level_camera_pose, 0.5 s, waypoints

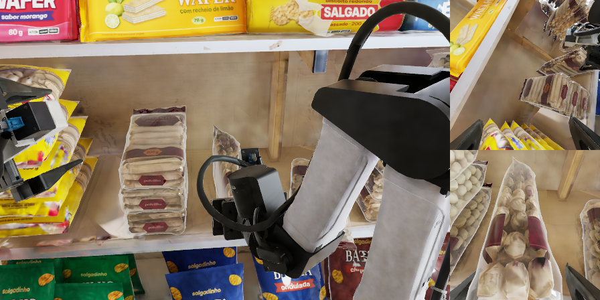R 35 472 579, -13 40 91, 99 -1 14, 86. L -213 244 450, 60 15 79, 37 82 -44, 91. Camera 534, 0 52 85, 100 0 0
R509618395487540591599499514086 L447561363560515579537582456091

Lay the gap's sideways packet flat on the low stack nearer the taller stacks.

R507616397484538591599500517057 L447561362560515579538581456092
